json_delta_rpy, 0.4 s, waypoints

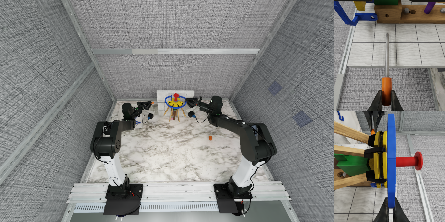R 480 -66 265, 51 86 1, -1 0 100, 7. L 514 186 202, 70 -72 0, 0 0 -100, 13. Camera -57 67 796, 64 0 -77, 0 -100 0

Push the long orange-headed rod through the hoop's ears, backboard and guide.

{"right": {"position": {"x": -0.1, "y": 0.0, "z": -10.1}, "rotation": {"roll": 0.0, "pitch": -0.1, "yaw": -0.1}, "grip": 0.00}, "left": {"grip": 0.00}}
